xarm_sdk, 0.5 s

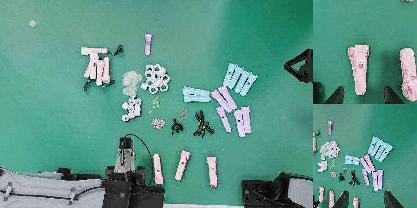R 283 -274 281, 42 36 -83, 6 -93 -37, 48. L 45 124 63, 35 -1 -94, 3 -100 2, 55. Camera 17 39 819, 30 2 -95, 3 -100 -1
right.set_servo_cartesian([283.0, -273.8, 281.4, -155.9, -24.1, -6.9])
right.set_gripper_position(440)
left.set_servo_cartesian([44.6, 123.9, 63.0, 179.0, -20.4, 1.8])
left.set_gripper_position(505)

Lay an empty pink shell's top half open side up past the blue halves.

right.set_servo_cartesian([283.1, -273.8, 281.2, -155.9, -24.1, -6.9])
right.set_gripper_position(428)
left.set_servo_cartesian([41.3, 123.2, 62.6, 179.2, -19.8, 1.7])
left.set_gripper_position(506)
